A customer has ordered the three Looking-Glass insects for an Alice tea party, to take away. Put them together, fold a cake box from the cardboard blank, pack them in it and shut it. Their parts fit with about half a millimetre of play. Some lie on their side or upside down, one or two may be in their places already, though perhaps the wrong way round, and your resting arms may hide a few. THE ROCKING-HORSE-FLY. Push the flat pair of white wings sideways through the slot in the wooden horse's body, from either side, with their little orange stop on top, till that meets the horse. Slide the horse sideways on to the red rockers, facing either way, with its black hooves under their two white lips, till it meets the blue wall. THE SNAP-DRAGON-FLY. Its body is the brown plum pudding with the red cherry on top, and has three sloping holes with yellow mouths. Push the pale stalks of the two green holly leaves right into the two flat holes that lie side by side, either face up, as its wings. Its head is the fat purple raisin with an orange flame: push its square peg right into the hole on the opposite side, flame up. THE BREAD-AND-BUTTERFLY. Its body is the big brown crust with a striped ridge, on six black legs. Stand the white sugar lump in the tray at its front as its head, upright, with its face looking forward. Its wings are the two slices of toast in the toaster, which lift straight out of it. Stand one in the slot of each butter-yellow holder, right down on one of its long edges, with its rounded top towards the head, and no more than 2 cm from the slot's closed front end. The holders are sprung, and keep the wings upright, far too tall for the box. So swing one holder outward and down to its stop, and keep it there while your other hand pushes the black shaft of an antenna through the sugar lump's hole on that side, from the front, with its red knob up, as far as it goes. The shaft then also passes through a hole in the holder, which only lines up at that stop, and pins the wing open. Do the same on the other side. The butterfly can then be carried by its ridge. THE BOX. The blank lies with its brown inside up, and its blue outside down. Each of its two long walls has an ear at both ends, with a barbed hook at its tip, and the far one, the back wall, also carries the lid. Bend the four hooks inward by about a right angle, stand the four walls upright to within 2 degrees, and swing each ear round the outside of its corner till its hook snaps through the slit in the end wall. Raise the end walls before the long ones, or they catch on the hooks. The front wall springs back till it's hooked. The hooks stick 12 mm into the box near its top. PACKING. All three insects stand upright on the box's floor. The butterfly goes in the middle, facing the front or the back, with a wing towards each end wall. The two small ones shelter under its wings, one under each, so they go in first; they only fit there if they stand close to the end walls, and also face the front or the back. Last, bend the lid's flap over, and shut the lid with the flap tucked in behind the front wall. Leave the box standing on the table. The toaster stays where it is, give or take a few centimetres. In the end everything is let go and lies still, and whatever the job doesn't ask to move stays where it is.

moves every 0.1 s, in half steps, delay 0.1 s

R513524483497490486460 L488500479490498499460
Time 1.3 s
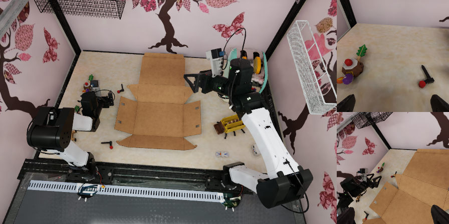C560 R522647371429530563570541559091 L415713397495537593600503504091

R524546466496482474460 L475498458480496498460
R532564451495472462476 L463496441471494494467
R534568439495466458500 L461502431465494493488
R518544448498470470500 L478524446465498495494
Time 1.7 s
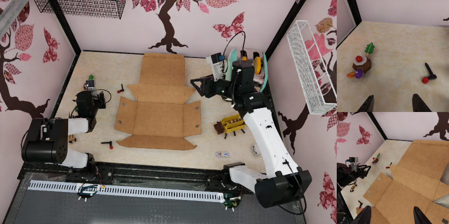C560 R526654368430541558571535561050 L411710392492541591600503507044

R518540444500468470500 L480532441459500493500
R520540442500466468500 L477526438459500493500
R517528455502472474500 L478506453471500494500
R520536450500470472500 L478496448469500494500
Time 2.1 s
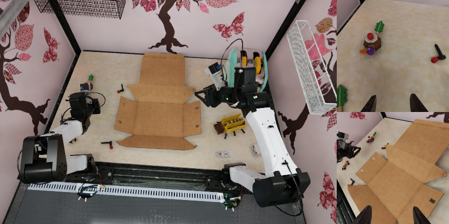C560 R531663361431555548568526568050 L406713383491557582599501511041

R524544446498466468500 L473504438463500493500
R519532458498472476500 L478502448469500494500
R521536454498472474500 L477500440467502494500
R522540452498470470500 L477504430461502493500
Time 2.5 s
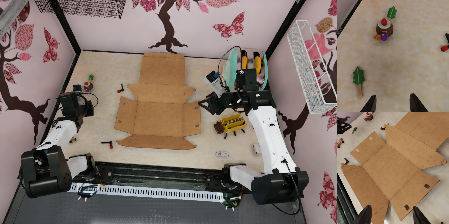C560 R534670355434565538563519576050 L401712376490568573599500514041

R523534458498476474500 L477500438467502494500
R527542456496474470500 L477496432465502495500
R531550454493474466500 L478500423461504491500
R529546458494476470500 L477496434467502492500
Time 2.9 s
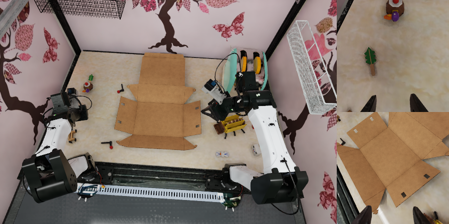C560 R538675350440574531555511583050 L396713366490579560599500517041

R530554452492476469500 L479496429465502493500
R534562447489474467500 L480500421459504491500
R530554452490476471500 L481498431465502491500
R532552449492474471500 L478498427463502489500
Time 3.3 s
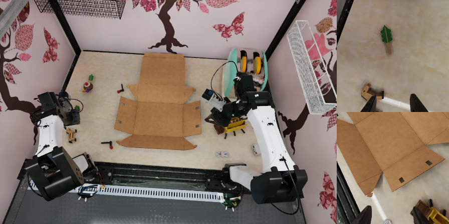C560 R542683344449583522547505588050 L389712356490589545598500521041

R534554445492472469500 L480498419461504489500
R528546450492476473500 L483498431465504489500
R532550445492474469500 L483508435467504490500
R536554441491472465500 L483520435465504491500
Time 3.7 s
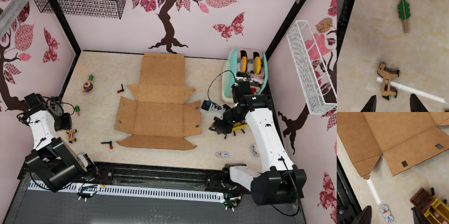C560 R547691339460590515539502592050 L384712347493595530597500523041

R541566433489466459500 L486532449471502494500
R545568430489464455500 L492536471482504497500
R534546449491474467500 L499524488492506501500
R534546451491474467500 L499534492494504500500
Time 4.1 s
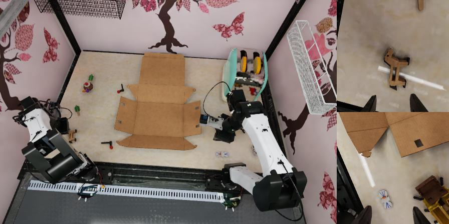C560 R552701331476597507525499597050 L382717341496598519597499523041

R538550449491472465500 L500540498
R531542454492476473500 L500534498
R529544462494480474500 L500520498
R526542470496484478500 L498506500
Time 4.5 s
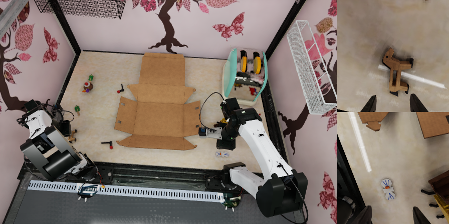C560 R556708325490599502514499599050 L382722340497599517597500523041

R520544470495484480500
R514540479495488486500 L502504496
R509534489497492492500 L504504494
R505532492498494496500 L504504494
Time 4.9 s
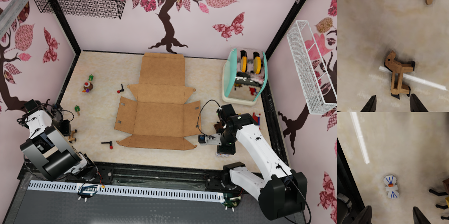C560 R559715322498600501509499600050 L381722341495598518597500523041

R503520492498494498500 L506504494
R502516494498494498500 L506504494
R501516492 L506504494
R501520490496496498500 L506504494
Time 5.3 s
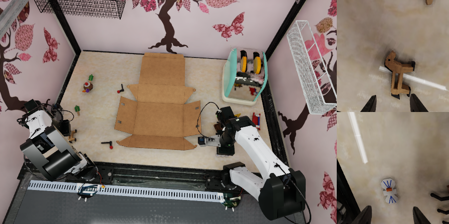C560 R559718322499600502508498600050 L381722341495598518597500523041

R501522488494496498500 L506504494
R499520488494496498500 L506504494
R499518488494496498500 L506504494
R501512488494496498500 L506504494
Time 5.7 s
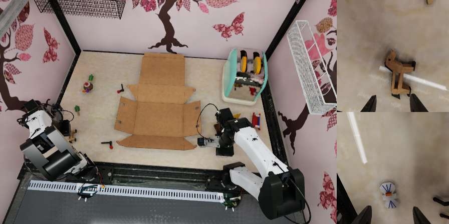C560 R560721322499600502508498600050 L381722341495598518597501523041

R501506488494496498500 L504504496
R501504488494496498500 L504502496
R501504486494496498500
R501504484494496498500
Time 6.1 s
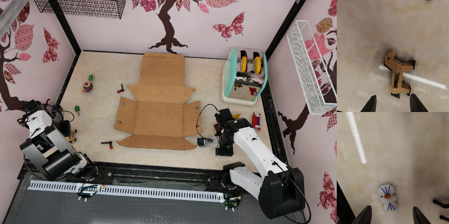C560 R559722323499600503507497600050 L381722340496599517597500523041

R501504484492496499500
R503504482492496499500
R501502484492496499500
R501502484494496498500
R501502484494496498500
R501502484494496498500
R503502484492498499500
R503502484492498499500
R503502484494498498500 L500510504
R503502484494498498500 L500518506500504500500
R503502484494498498500 L501522510
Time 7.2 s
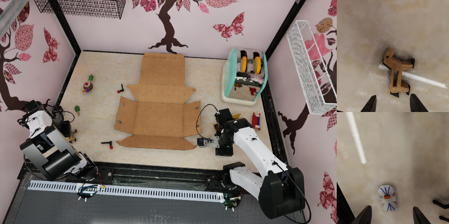C560 R559722323499600503507497600050 L382723340497599516598500522041

R501502484494498500500 L497516512
R501502486494498500500 L493512515504504502500
R501502486494498500500 L493512515
R501500488494498500500 L495516514502504502500
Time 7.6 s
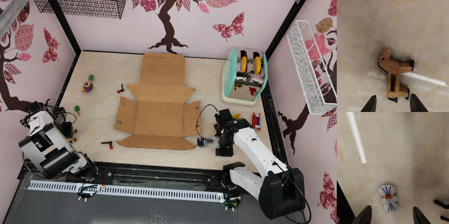C560 R559722323500600503507497600050 L383726340498599515598499520041

R501500488494498500500 L497518514
R501500488494498500500 L495514516502504502500
R501500488494498500500 L493510513
R501500488494498500500 L493504513
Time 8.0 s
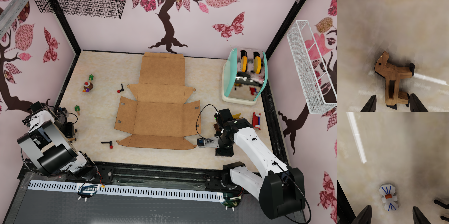C560 R560722322500600502507498600050 L383728341499599514598499519041

R499500490 L495502510
R499500492 L495500508
R500500494 L496500506
R500500494 L496500506
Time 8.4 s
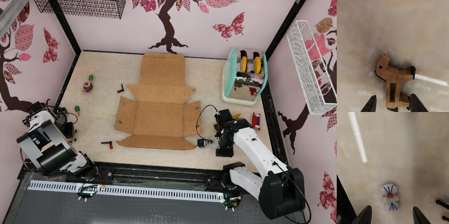C560 R560722322500600501506499600050 L383729341498599515598499518041

R500500494 L496502506
R500500494 L496500506
R500500494 L496500506
R500500494 L496500506
R498500496 L496500506
L496500506
L496500506
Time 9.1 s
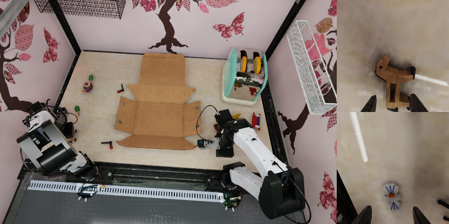C560 R560723321500600500506500600050 L383729341498599515598499518041

L496502504
L498502504
hold
hold
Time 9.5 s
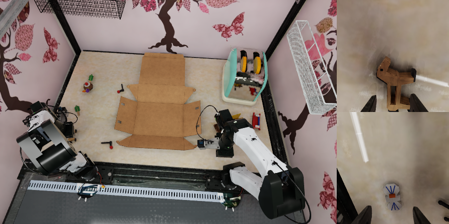C560 R560723321500600500506500600050 L382729342498599515598500518041

hold
L500506500
L500512500
L500512500
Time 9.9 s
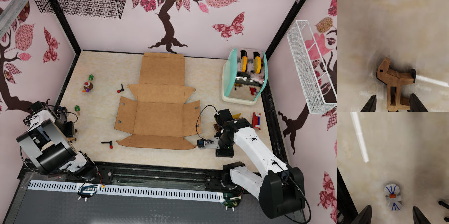C560 R559723321499600500506500600050 L382729342497599516598500518041

L498514502
L496514504
L498514504
L498508504
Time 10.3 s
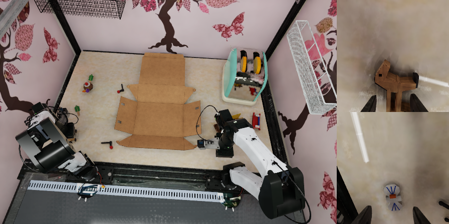C560 R559723321499600500506500600050 L382731342498599515598499518041

L498502504
hold
hold
hold
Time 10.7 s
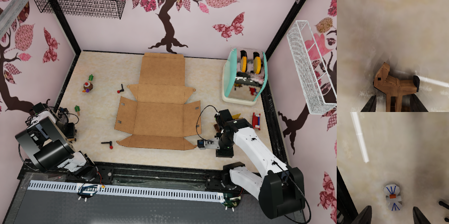C560 R559723321499600500506500600050 L382732342498599515598500518041

L500500500500500500494
L500500500500500500494
L500500500500500500488
L500500500500500500488
L500500500500500500488
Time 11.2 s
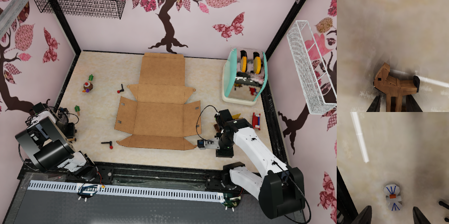C560 R559723321499600500506500600050 L382732343498599516598500518028

L500500500500500500488
L500500500500500500488
L500500500500500500491
L500500500500500500494
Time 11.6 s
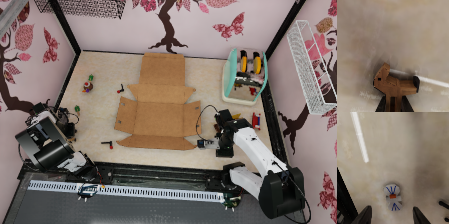C560 R559723321499600500506500600050 L382732343498599516598500517016

L500500500500500500494
L500500500500500500504
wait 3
R506468498500494498500
R510434497500490498500
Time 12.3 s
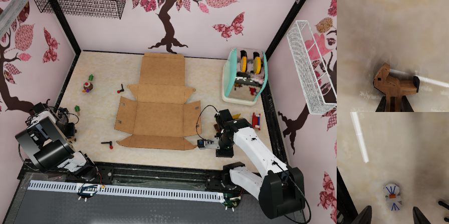C560 R559722321499600500506500600049 L382732343498599516598500517016

R510454497502490498500
R511492489500492498500
R510528479494494496500
R509530481494496496500
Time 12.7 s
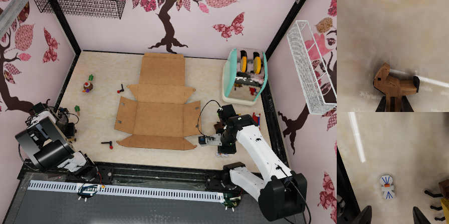C560 R560715322499600502502498600049 L382732343498599516598500517016

R505528492
R504526498
R504528498
R504530498
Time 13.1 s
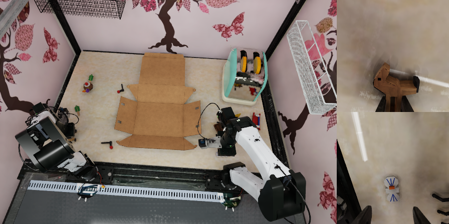C560 R560718321499600500502500600049 L382732343498599516598500517017

R504530500
R504528500
R504522500
R504516500
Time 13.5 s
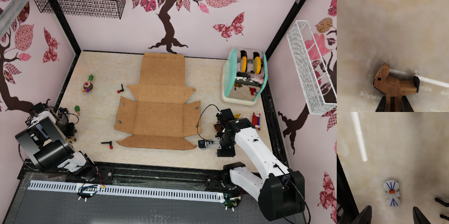C560 R560721321499600500502500600049 L382732343498599516598500517017

R504514498
R506512496
R506512496
R506512494
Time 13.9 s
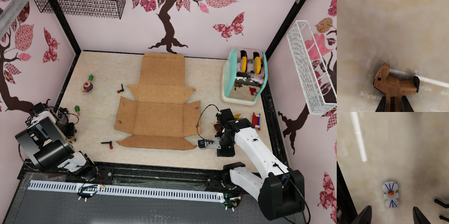C560 R560721321499600501501499600049 L382732343498599516598500517017

R506512494
R506512494
R506512494
R506512494
R504510496
R504506500
R502502502
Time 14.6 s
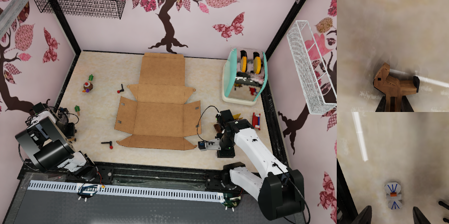C560 R560723320499600500501500600049 L382732343498599516598500517017

hold
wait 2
R502514502
R502528502
R502536502
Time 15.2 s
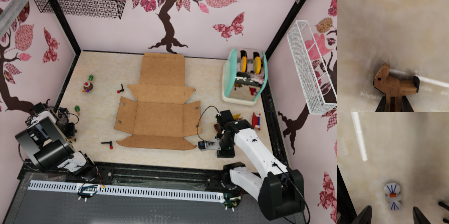C560 R560724320500600500501500600049 L382732343498599516598500517017

R500534506
R501528510
R499516510
R501514508
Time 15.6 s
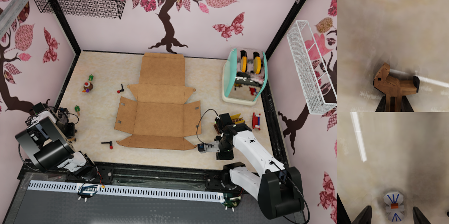C560 R561729320500600500501500600049 L382732343498599516598500517017

R500516506
R500518504
R500520504
R500516504500502500500
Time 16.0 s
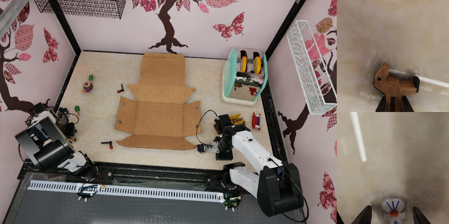C560 R561731320500600500501500600049 L382732343498599516598500517017

R500512504
R500506504
R500506502
R500504502
R500504502
R500504502
R500504502
R500504502
R500504502
R500504502
R500504502
R500504502
R500504504
R500502504502502500495
R500502504502502500495
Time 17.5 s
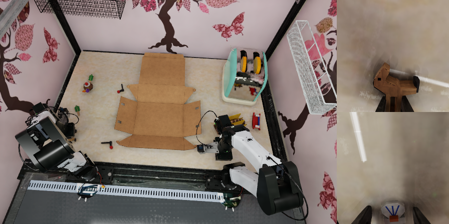C560 R561732320500600500501500600048 L382732343498599516598500517017

R500502502502500500494
R500502502500500500494
R500502502500500500494
R500502502500500500494
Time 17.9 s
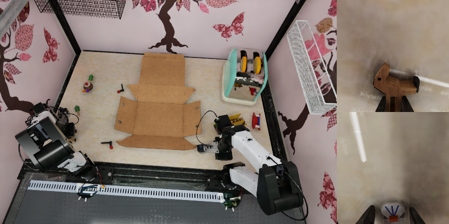C560 R561732320500600500501500600041 L382732343498599516598500517017

R500502502502500500494
R500502502502500500494
R500502502500500500494
R500504502500500500494
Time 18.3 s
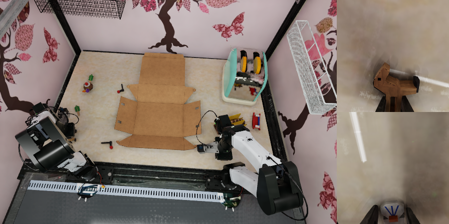C560 R561732321500600500501500600033 L382732343498599516598500517017

R500504502500500500494
R500502502502500500494
R500502502502500500494
R500502502502500500494
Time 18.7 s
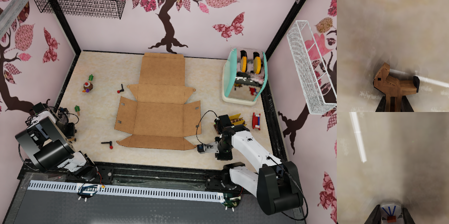C560 R561732321500600500501500600026 L382732343498599516598500517017

R500504500500500498495
R500504500500500498495
R502504502500500498507
R502502502
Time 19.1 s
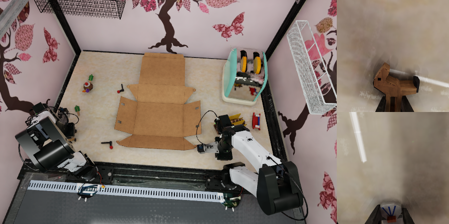C560 R561732321500600500501500600025 L382732343498599516598500517017

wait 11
R500484502 L500480500
R500464502 L500462500
R498446506500502500500 L506442502502502502500
R497432508500506500500 L507424508506506506500
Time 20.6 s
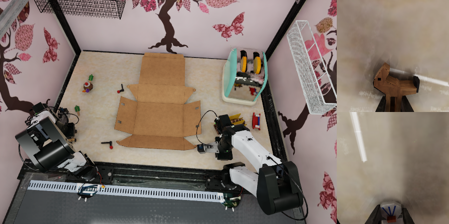C560 R561731321500600500501500600025 L383731342498599514598499517017

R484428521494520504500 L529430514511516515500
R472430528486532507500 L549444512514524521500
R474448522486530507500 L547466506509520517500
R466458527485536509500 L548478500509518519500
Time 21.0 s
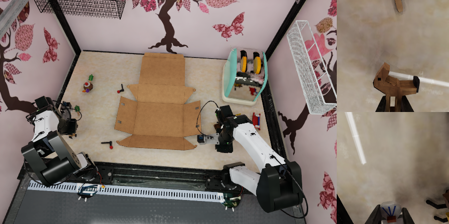C560 R559721327499600501510499599025 L388721345492597522600506506017

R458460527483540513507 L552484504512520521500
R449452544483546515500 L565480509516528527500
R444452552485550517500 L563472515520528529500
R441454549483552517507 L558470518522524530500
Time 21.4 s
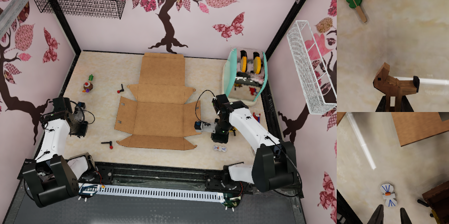C560 R554716335495600495529507595021 L399719346487594530598517488017

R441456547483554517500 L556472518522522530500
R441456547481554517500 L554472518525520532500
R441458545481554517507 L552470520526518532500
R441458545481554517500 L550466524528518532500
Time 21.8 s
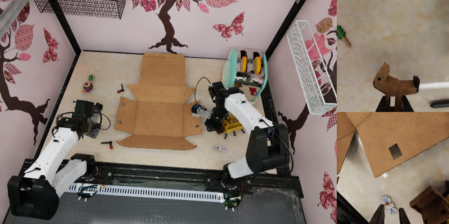C560 R548711345487599492552514584019 L413717348482589542589533468017

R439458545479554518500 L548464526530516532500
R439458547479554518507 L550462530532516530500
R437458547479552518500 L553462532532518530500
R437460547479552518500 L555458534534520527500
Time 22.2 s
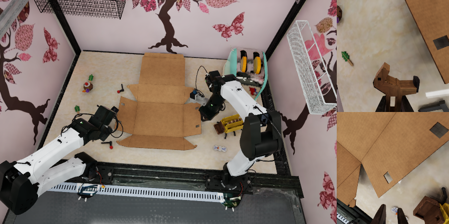C560 R541707356478597490571523567015 L424715349479581554574549455017

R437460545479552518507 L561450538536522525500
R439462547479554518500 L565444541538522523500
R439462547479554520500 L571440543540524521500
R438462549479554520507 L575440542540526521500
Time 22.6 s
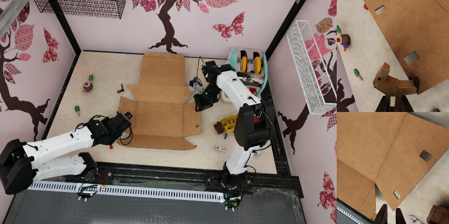C560 R534703366469595491584531545012 L434714351477572565555565447017

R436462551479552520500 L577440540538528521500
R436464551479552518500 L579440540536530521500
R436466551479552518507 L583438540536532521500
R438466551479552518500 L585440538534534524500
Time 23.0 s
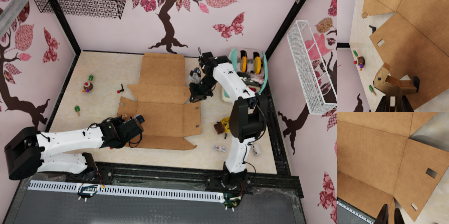C560 R526699376461592494590539520009 L445710354481561577535577447017

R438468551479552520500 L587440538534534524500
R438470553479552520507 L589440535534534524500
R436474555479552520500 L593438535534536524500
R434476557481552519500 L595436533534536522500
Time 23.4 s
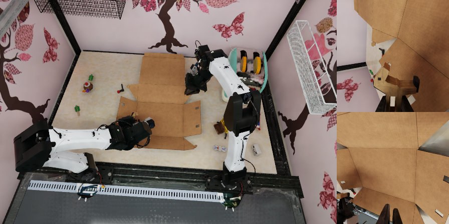C560 R520696385454589498589546492006 L457708357490551586512586450017

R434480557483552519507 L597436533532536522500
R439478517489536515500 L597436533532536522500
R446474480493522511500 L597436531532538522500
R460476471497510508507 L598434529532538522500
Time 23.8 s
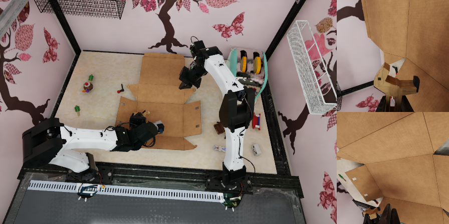C560 R513696391450587502582548469003 L469705360501541591488591459017

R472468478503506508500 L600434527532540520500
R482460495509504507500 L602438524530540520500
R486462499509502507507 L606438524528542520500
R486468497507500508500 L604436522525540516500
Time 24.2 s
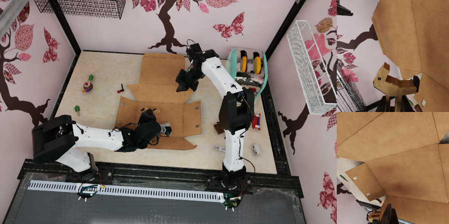C560 R510697388450586501580548464000 L481702363513532594466590474017

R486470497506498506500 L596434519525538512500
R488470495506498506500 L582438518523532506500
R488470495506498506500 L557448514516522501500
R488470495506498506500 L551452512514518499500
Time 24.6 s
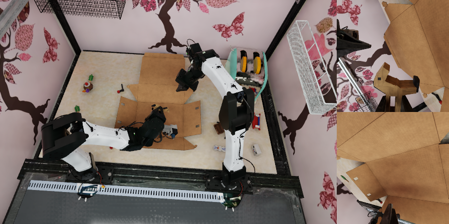C560 R510696388449586502580548464000 L492698365527528592452587488017

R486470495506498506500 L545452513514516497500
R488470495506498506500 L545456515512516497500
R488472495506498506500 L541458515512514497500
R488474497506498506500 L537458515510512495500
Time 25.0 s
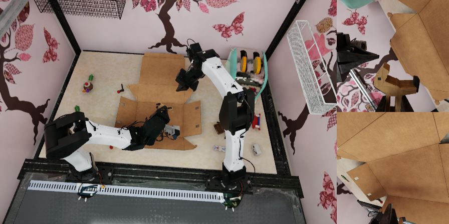C560 R510696388449586502580548464000 L497697365533526591446584495017

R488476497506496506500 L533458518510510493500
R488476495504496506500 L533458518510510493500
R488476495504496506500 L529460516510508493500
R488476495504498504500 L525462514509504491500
